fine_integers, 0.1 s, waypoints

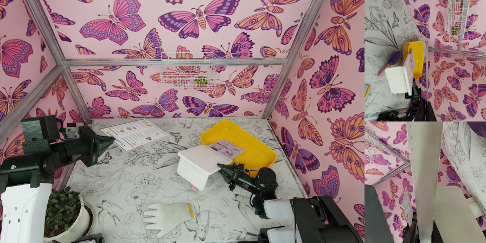R 270 -153 172, 58 81 -4, -45 28 -85, 12. L 248 222 396, 66 -62 -43, 33 -28 90, 0. Camera -130 25 852, 70 -4 -71, -4 -100 2
27016,-15256,17209,-13408,8903,-526,1180,24800,22197,39572,18788,8380,5015,36

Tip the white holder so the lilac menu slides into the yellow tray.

26750,-14553,18519,-13288,8691,-1115,0,24754,22165,39530,18760,8344,5090,0
